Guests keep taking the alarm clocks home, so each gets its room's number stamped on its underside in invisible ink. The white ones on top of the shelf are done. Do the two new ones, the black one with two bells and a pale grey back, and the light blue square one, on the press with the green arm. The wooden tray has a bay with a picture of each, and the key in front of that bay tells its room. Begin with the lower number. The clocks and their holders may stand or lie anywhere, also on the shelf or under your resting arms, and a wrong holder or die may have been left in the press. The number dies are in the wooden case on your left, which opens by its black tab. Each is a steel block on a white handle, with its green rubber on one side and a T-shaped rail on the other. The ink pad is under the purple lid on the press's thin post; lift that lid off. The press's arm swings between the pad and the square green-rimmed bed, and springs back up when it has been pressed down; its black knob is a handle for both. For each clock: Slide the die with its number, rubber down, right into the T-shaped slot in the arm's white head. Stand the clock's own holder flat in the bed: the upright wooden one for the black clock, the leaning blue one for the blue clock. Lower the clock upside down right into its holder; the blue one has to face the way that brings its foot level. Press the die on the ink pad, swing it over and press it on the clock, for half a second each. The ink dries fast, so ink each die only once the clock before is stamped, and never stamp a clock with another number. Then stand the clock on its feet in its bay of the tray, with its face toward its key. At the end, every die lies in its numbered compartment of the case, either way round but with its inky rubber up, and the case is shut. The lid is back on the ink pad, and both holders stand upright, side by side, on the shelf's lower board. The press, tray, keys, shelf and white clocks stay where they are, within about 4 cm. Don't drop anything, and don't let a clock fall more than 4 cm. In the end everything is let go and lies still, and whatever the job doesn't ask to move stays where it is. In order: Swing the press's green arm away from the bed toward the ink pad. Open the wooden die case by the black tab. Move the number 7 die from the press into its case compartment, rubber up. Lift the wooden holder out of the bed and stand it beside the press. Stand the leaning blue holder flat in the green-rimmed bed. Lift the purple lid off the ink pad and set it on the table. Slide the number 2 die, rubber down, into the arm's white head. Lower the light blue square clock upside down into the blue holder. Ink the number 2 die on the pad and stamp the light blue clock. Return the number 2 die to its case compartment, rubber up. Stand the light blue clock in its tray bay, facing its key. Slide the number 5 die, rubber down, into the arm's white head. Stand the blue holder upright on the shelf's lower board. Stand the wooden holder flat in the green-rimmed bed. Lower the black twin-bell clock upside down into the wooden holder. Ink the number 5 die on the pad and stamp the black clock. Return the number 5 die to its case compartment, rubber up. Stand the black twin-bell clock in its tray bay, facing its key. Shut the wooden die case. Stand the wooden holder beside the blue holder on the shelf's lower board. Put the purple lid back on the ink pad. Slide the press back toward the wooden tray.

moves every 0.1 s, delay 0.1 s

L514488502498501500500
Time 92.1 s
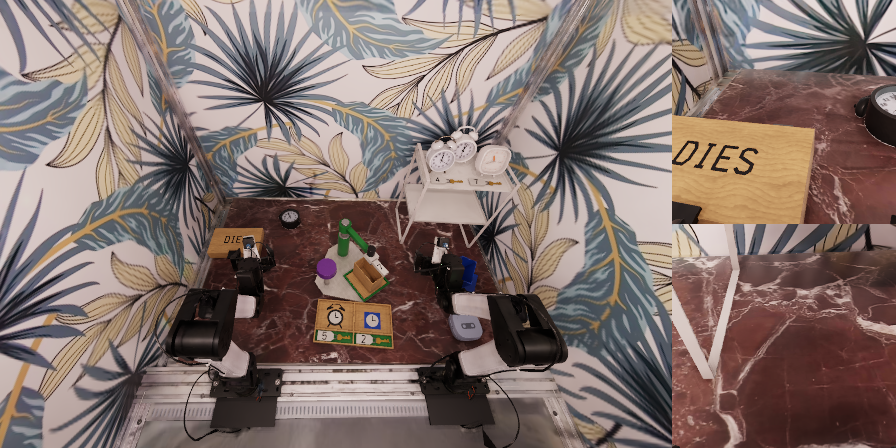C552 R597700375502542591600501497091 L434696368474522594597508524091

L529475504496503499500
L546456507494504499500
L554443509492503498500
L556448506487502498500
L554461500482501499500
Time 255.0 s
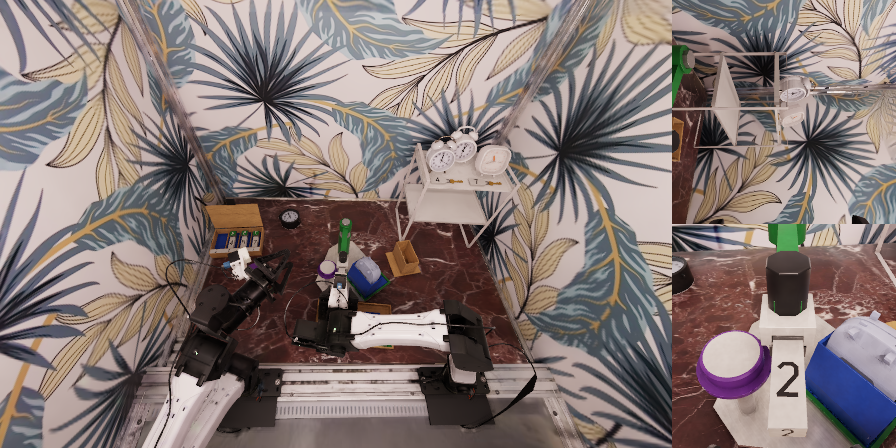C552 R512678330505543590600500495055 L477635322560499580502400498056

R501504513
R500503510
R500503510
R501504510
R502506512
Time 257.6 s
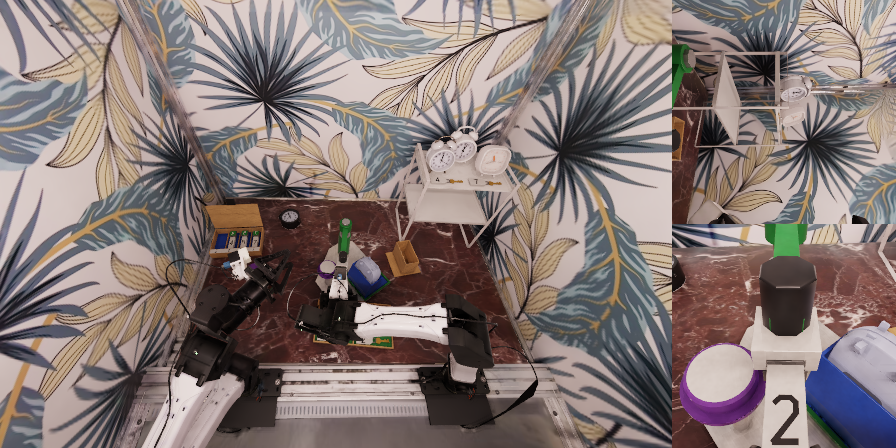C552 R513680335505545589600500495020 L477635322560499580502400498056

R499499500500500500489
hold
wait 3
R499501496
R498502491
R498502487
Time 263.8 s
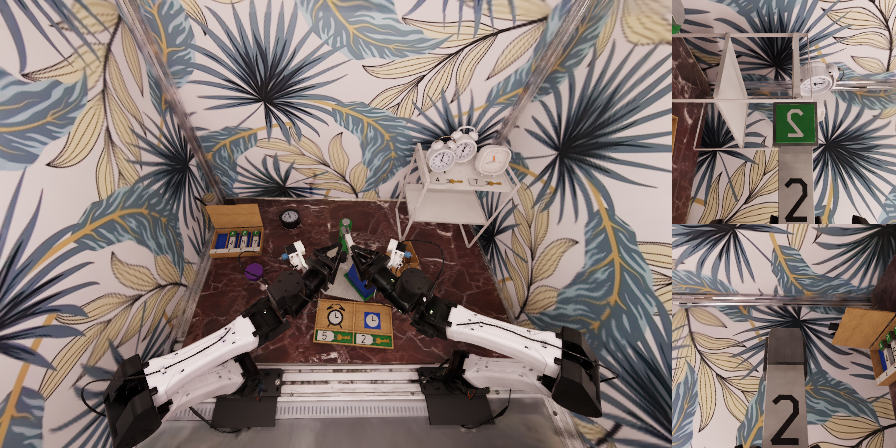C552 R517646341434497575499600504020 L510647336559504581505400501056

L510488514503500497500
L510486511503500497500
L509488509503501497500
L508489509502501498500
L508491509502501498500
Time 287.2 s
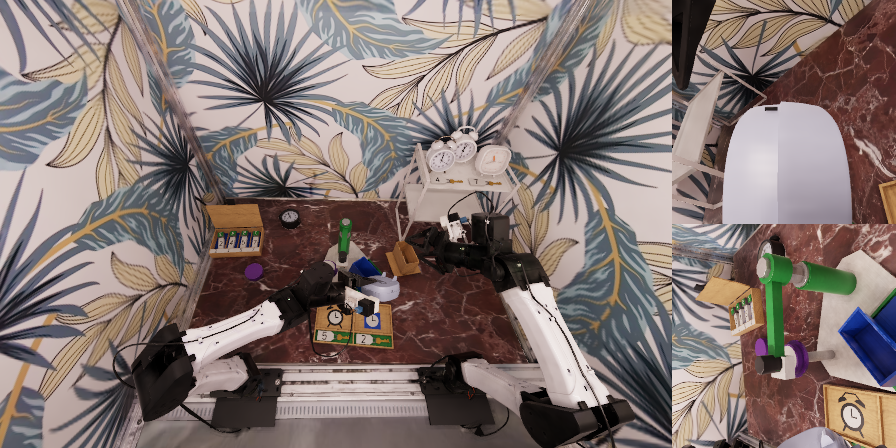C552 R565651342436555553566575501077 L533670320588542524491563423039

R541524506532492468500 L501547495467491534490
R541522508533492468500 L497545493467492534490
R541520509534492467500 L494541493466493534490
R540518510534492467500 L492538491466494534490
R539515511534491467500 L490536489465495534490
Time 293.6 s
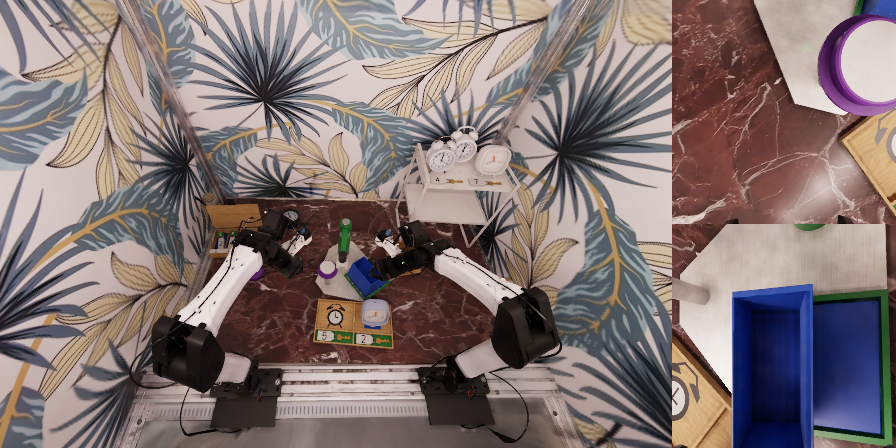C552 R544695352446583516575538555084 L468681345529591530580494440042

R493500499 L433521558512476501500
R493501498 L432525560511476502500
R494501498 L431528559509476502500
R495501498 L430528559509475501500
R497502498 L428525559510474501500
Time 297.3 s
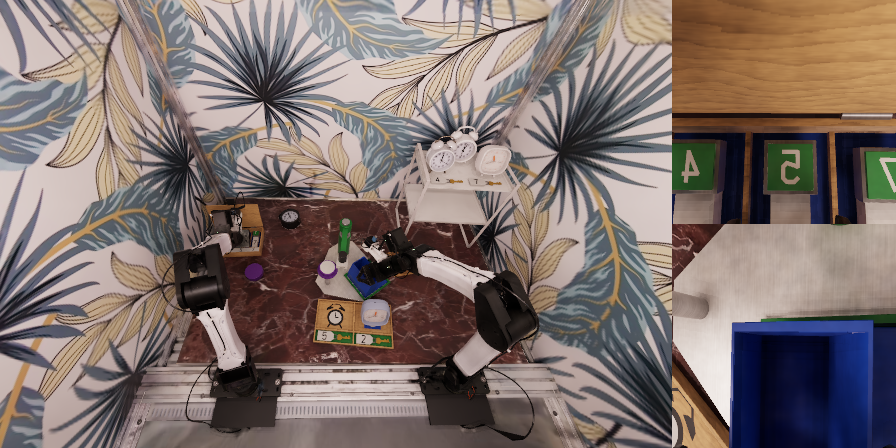C552 R534707353444582512572541556084 L413715391495579561600501507041

R498504508503502499500 L502505503
R497506508502502499500 L502506504
R498507507 L502507503
R500504506502502499500 L502508502
R501501505502502499500 L503508503
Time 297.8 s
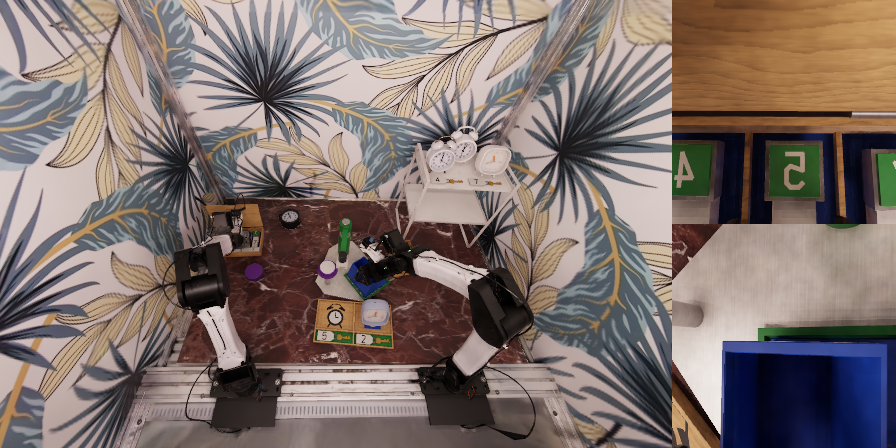C552 R532709354444582513572541555084 L413717392495578562600501507041

R501500505502502499500 L503506503
R501499505502501498500 L503504503
R502499505502501498477 L503503501
R502499504502501499477 L503503501
R501499503501501499487 L503503500
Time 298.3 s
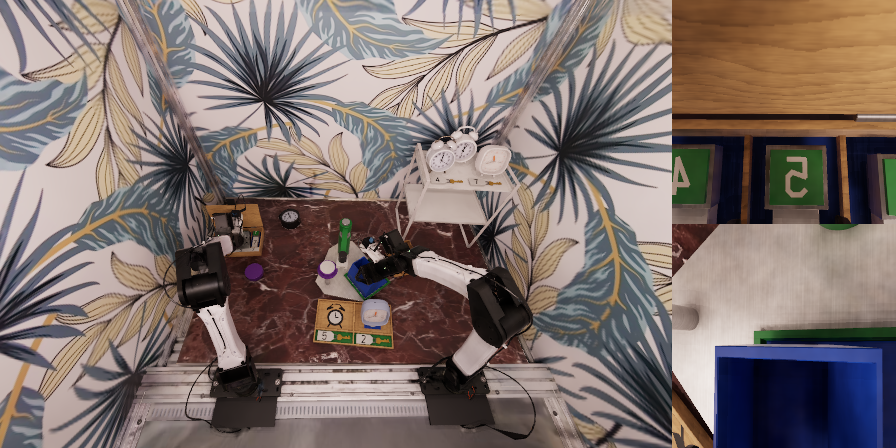C552 R533709354445582514573540555062 L412717393495578563600502507041

R500498503 L503503500
R500498502 L503503499
R499498501 L503503499
R499498501501500501475 L503503499499501499481
R499498501501500501475 L503503499499501499481
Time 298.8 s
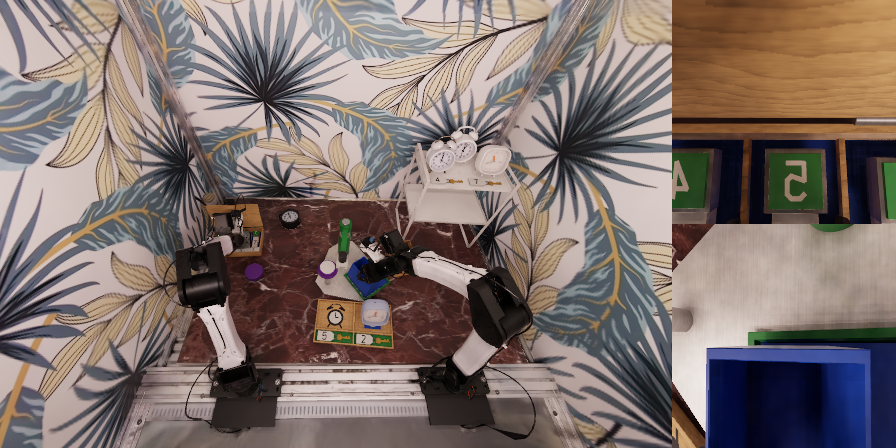C552 R533709355445582514574540555051 L412717393495577563600502506033

R499498501501500500487 L502503498499500499489
R501499502501500500487
R501499502501500500487 L500496499
R500499502 L500496500
R500499502 L499496500500500501486
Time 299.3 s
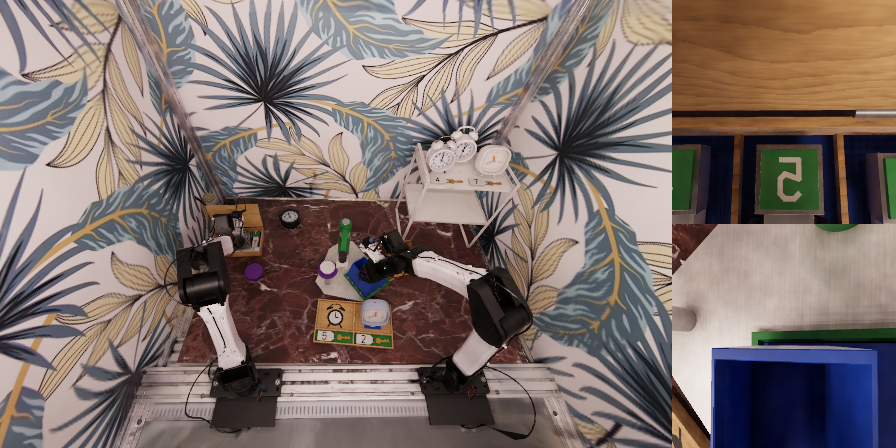C552 R533709355445582514574540555051 L413719393496578562600500506023

R500499502 L499496499500500501486
R500498502 L499496499500499501489
R500498502 L499496500500499501489
R500498502 L499496499500499501489
R500498502 L498496499
R500499501 L498496499
R500498502 L499497499
R500499501 L499496500
L499497500
L499497501
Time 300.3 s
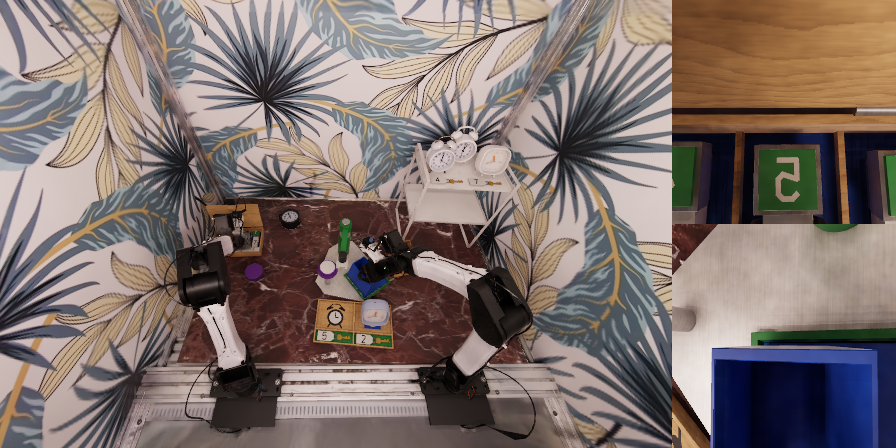C552 R533709355445582514574539555051 L413719392496579562600501506020

L500497501
L500498502
L500498502
L499498502
L499498502
L500498502
L500498502
L500498502
L499498502
L500498502
L500498502
L500498502
L500498502
L499498502
L499498502
L499498501
L500498502
L500498502
L500498502
R500485501 L499498501
R500472501 L499498501
R500457500 L499498501
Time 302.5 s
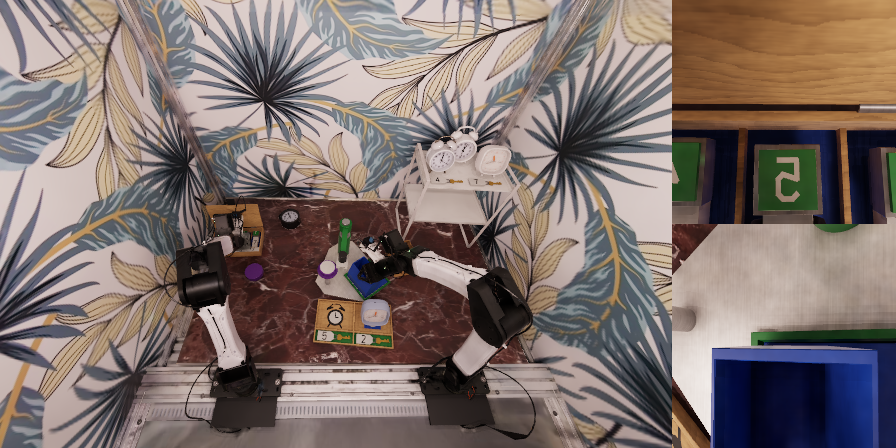C552 R533708355446583514574539555051 L413719392495579561600501507020

R500447498 L500498502
R512439488499503501490 L500498501
R525437477497505501490 L500499501
R545444470495510500490
R560451471493515500490
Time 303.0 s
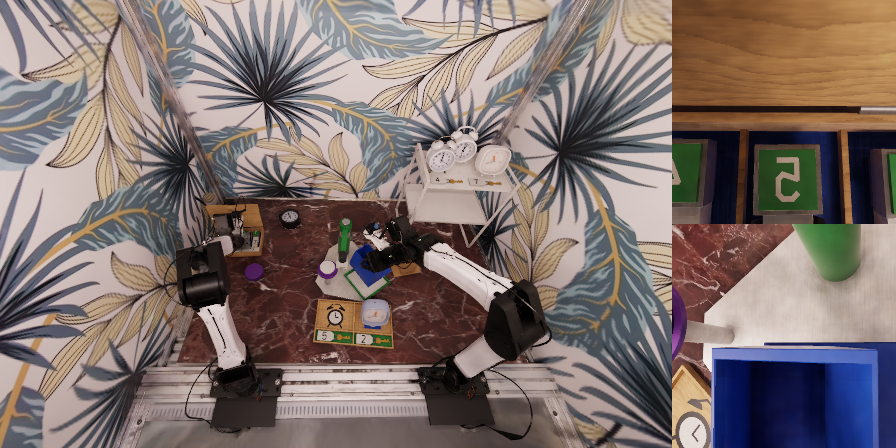C552 R540683354446581523576536553051 L413719392495578562600501507020

R572464479493520499490
R576475484492522499490
R577488490492523500490
R577495495493523501490
R573505500494522502490
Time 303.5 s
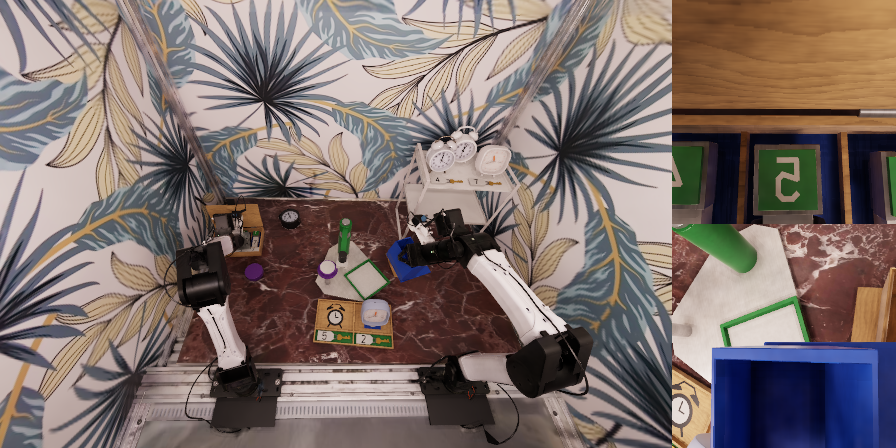C552 R571675355457582537590535526051 L413718392495578562600501507020

R569512504495520502490
R562522509496518504490
R557531515496517504490
R551542523497516505490
R546547530498515505490
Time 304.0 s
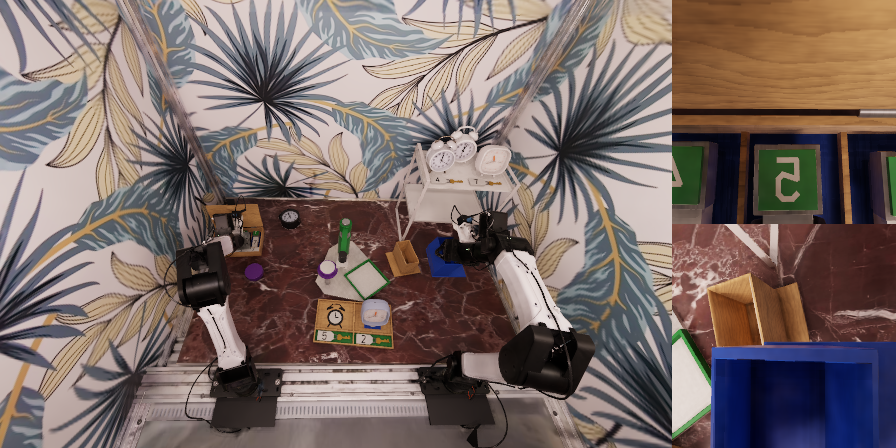C552 R602682360472585545594533495051 L413718392495578562600501507020

R535552535501512505490
R527555538502511504490
R515553530502508504490
R508548521503506503490
R504534512503504503490
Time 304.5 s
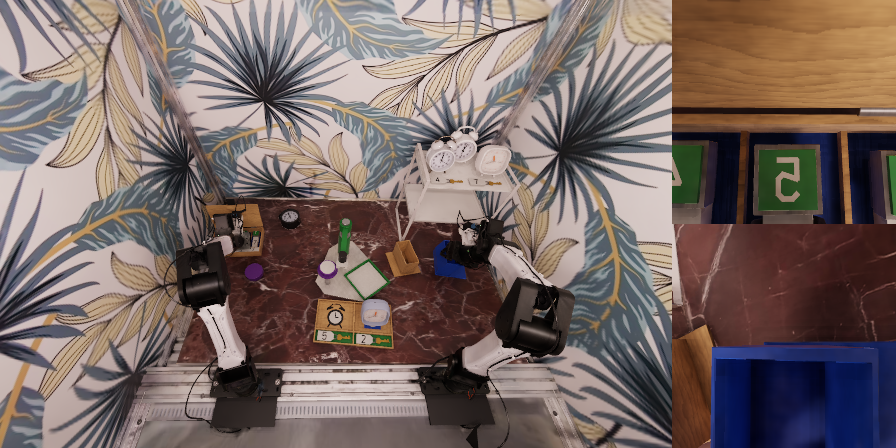C552 R613704371477585547592534483051 L413719392495578562600501507020

R501524507503503503490
R500517504502502503490
R499515501501502503490
R498513498499502504490
R498511497498502504490
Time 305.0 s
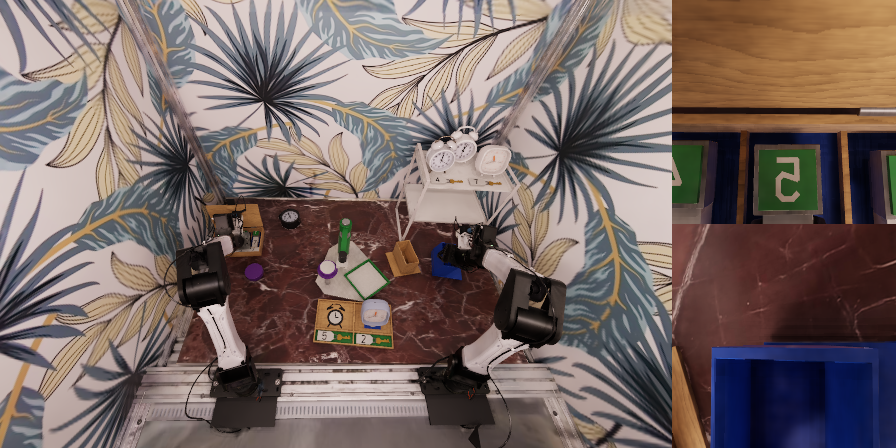C552 R614710374478584550593534484051 L413719392495578562600501507020

R497509496498501504490
R497508495498501504490
R497508494498501504490
R496509494497501505490
R496508494497501504490
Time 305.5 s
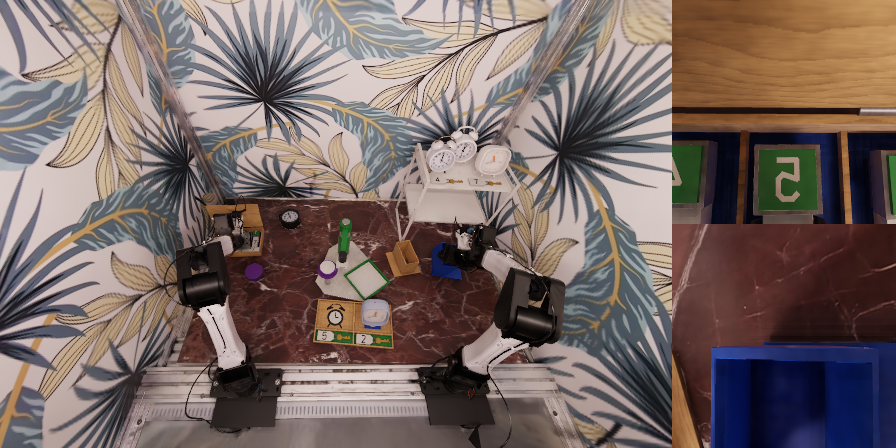C552 R615711374478583551592535483051 L413719392495578562600501507020

R496507495497500504490
R495507495497500503490
R495507495497499502490
R495506495497499502490
R496505495497499501490
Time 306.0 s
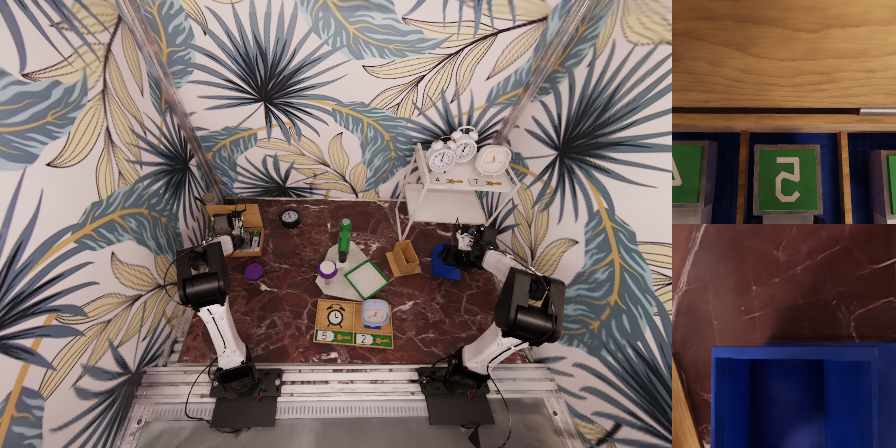C552 R615711374477583551591537482051 L413719392495578562600501507020

R497505495
R498504495
R499504494
R499504495
R499504495
R498504495
R499504495
R499504495
R499504496
R500503496
R500503496
R500503496499500500514
R499503496499500500507
R500501499
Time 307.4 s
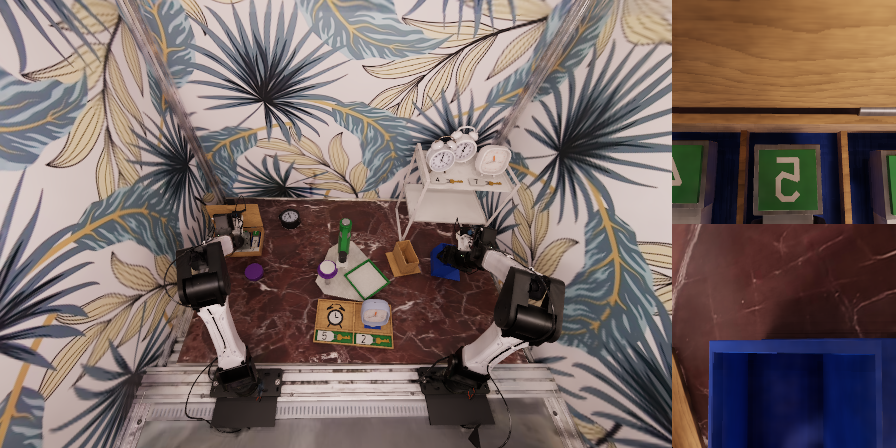C552 R613716369474586544590538480059 L413719392495578562600501507020

R504489512506500498500
R506485517508501497500
R506485517508501497500
R506485516508501497500
R506487513506501498519
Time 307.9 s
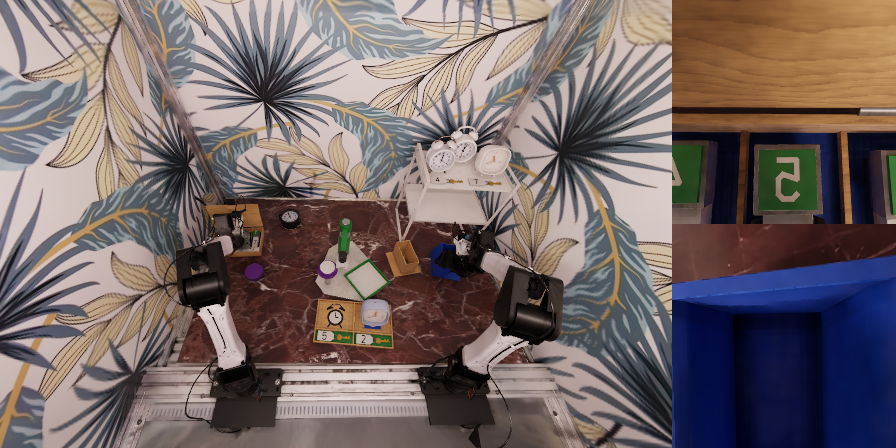C552 R613715371474585546591538481058 L413719392495578562600501507020

R504490508504501499519
R502494504502501499511
R500497501
R500498499
R500498499
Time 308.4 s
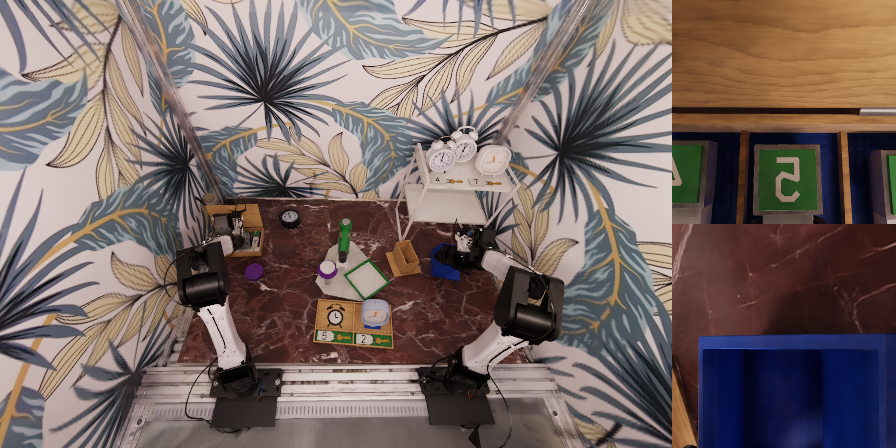C552 R614713373476584549591537482076 L413719392495578562600501507020

R499500496505502499500
R497502493510504498500
R496504489515505496500
R496505490519507495500
R496503495522507494500
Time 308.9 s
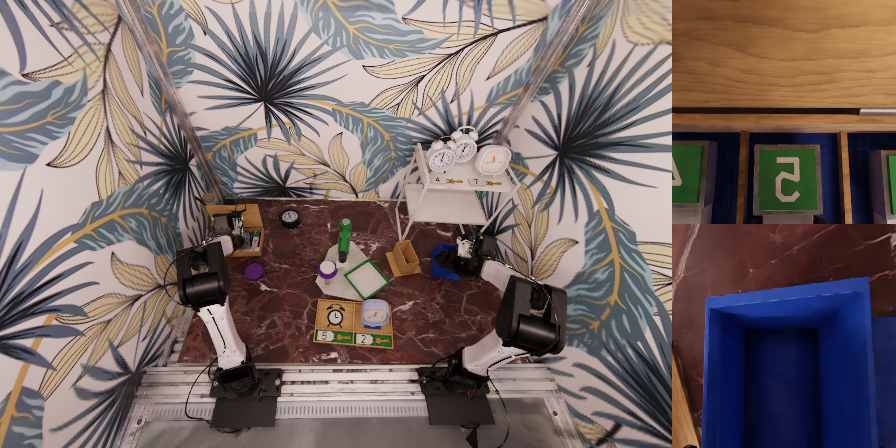C552 R613713368481578559591536481076 L413719392495578562600501507020

R497499499524508494500
R499496501526508493500
R500492502527508493500
R501491501528509493500
R501488501528509493500
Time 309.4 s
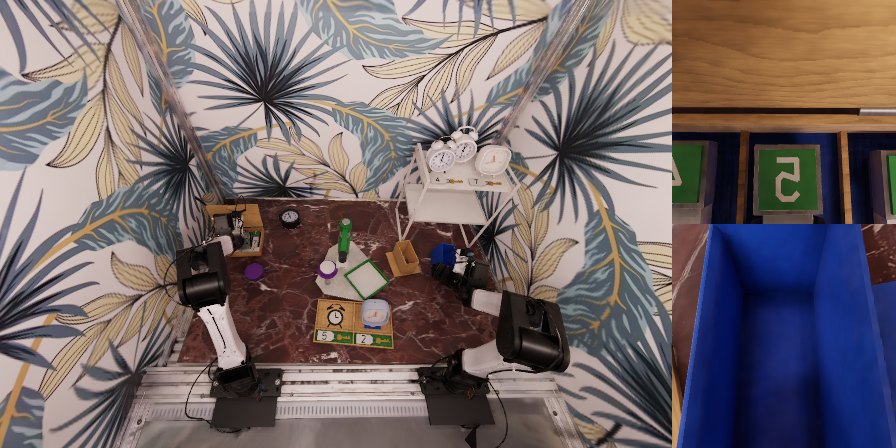C552 R611716363492562578592535482076 L413719392495578562600501507020

R501488501528509493500
R502489500525508493500
R502487501522507494500
R503487504516505496500
R503490507512504497500
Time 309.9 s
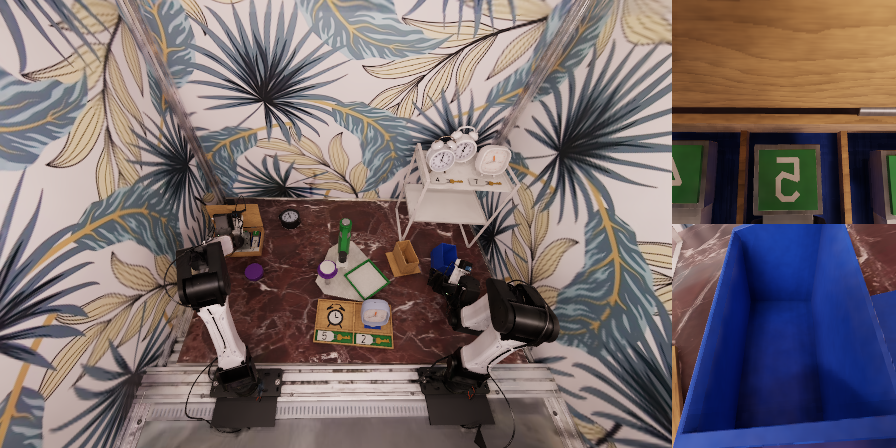C552 R611715362502541591593533483076 L413719392495578562600501507020

R503494507509503498500
R501500505505502499500
R500501503503501499500
R500498502
hold
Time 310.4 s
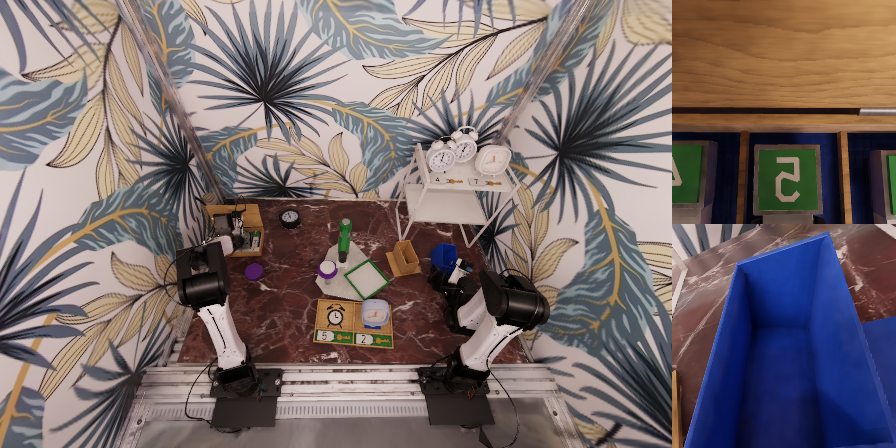C552 R612714364504536593593533483076 L413719392495578562600501507020

R499503499
R499504499500500500481
R499504499499500500481
R499503499499500500489
hold
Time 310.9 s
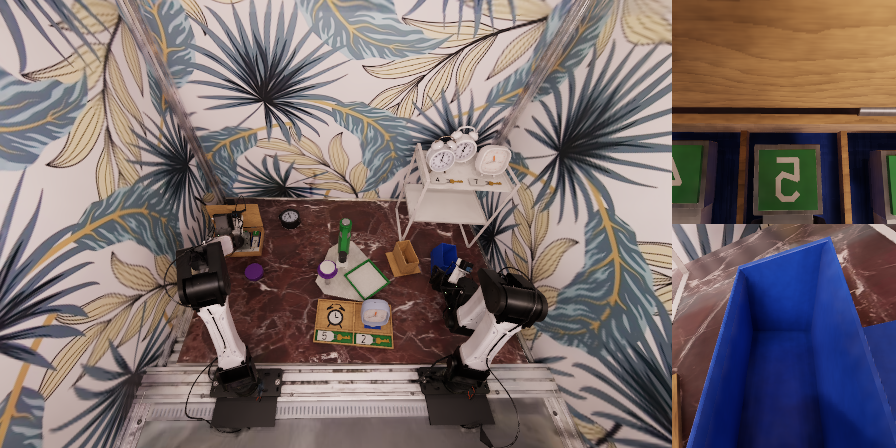C552 R612714364504536593593533483058 L413719392495578562600501507020

hold
hold
R500501499500500500480
R500501499500500500480
R500501498500500500488
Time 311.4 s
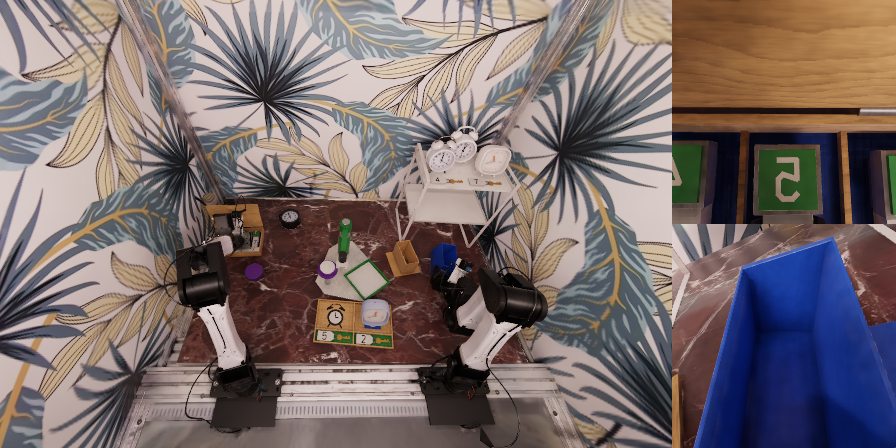C552 R612714364504536593593533483050 L413719392495578562600501507020

R500501498500500500488
R500501498500500500488
hold
hold
hold
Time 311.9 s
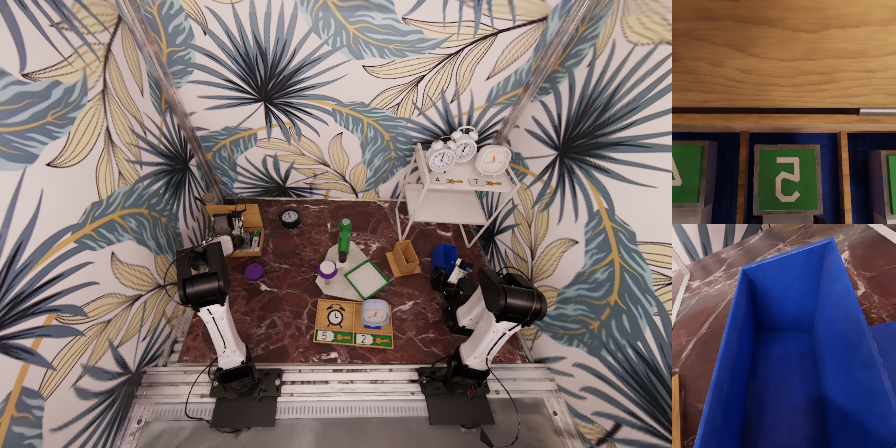C552 R612714364505535593593533483050 L413719392495578562600501507020

hold
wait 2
R500489500
R500477500
R500464500
R501455503
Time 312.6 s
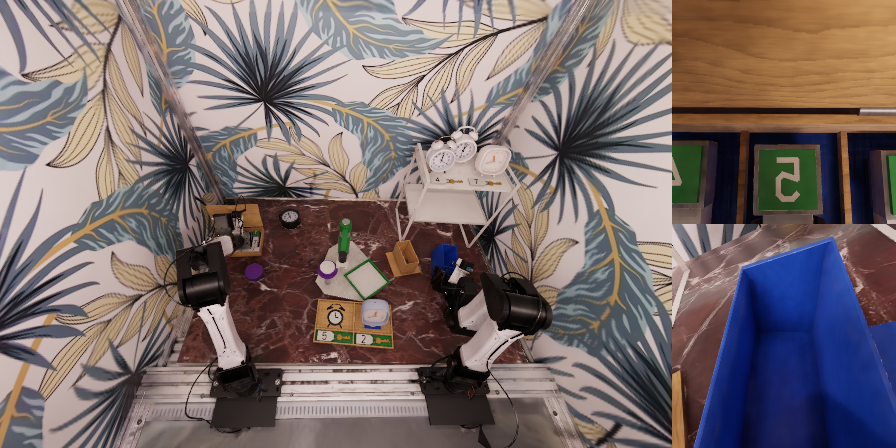C552 R611711363504537593593533482050 L413719392495578562600501507020

R503448505
R505444507
R509431508501496500490
R514421507501494500490
R521418505501490499490
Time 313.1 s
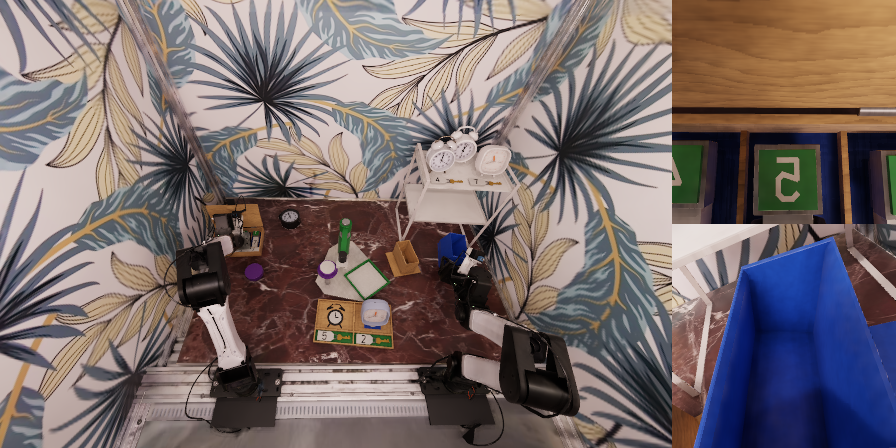C552 R615690364505536593593534482050 L413719392495578562600501507020

R521419504500486499490
R516432502499483499490
R509441501500482499490
R498460500501484498490
R491475500502487498490
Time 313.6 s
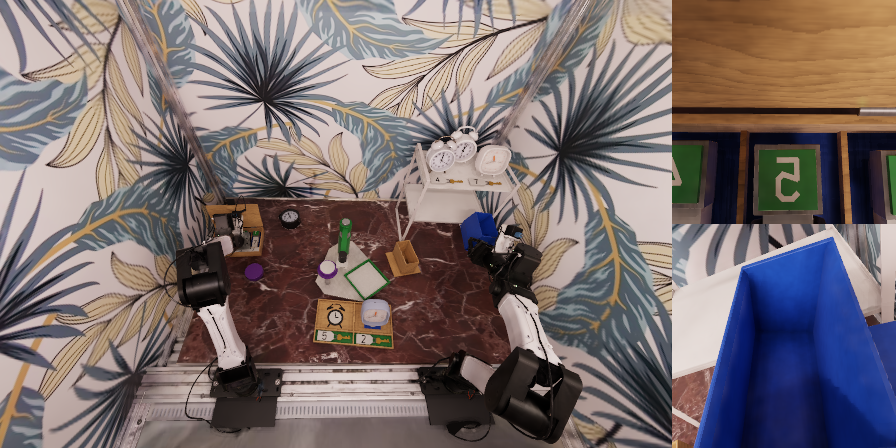C552 R626668366495539592593534490050 L413719392495578562600501507020

R488481500503490498490
R492478502505493497490
R495472503508495496490
R497469504509496495490
R498470504509496496490
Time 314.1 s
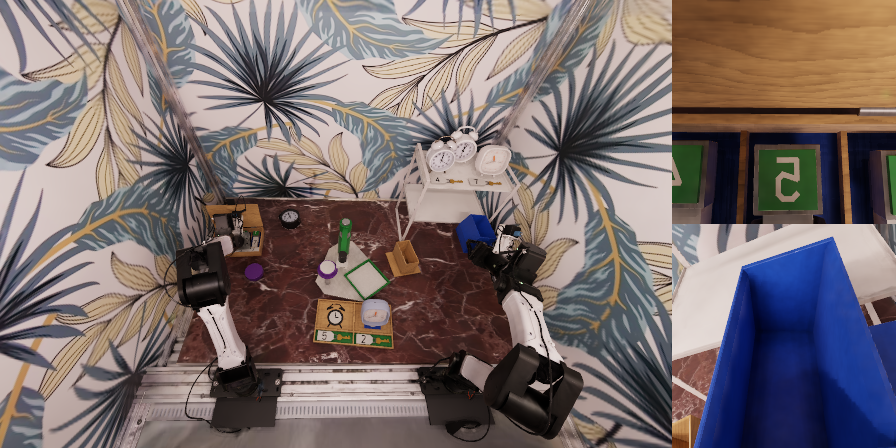C552 R623670365490542590593536494050 L413719392495578562600501507020

R499474503508498496490
R500482501506499497490
R500490501504500498490
R501496501
R502499501
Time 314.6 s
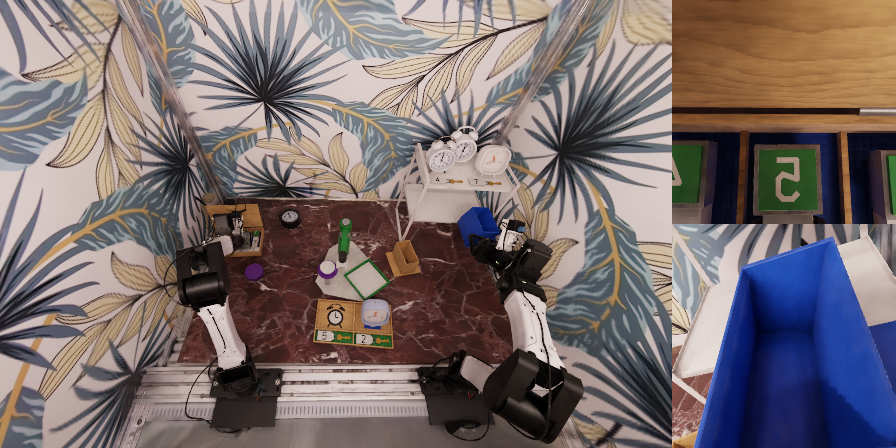C552 R623663366489536593594533499050 L413719392495578562600501507020

hold
R502501500
R502502500
R501502500
R501502500
R500502500
R500502500
R500502500
R500502500
R500502500
R500502500
R500502500
R500502500
R500502500
